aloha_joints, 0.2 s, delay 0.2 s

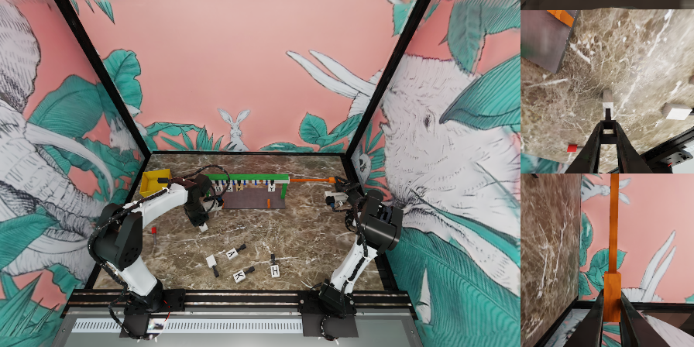R joints -30 115 45 70 -58 -90, 449 -400 158, 88 47 -1, 1 0 100, 18. L joints -27 100 69 -59 -1 32, 281 186 76, 0 1 -100, -82 -57 0, 20. Camera -118 -55 897, 63 -1 -78, 0 -100 1
[-0.469, 1.744, 1.202, -1.038, -0.015, 0.554, 0.22, -0.518, 2.000, 0.790, 1.214, -1.020, -1.564, 0.20]

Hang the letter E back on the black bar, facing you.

[-0.462, 1.737, 1.194, -1.029, -0.006, -0.355, 0.17, -0.518, 2.000, 0.790, 1.214, -1.020, -1.564, 0.16]
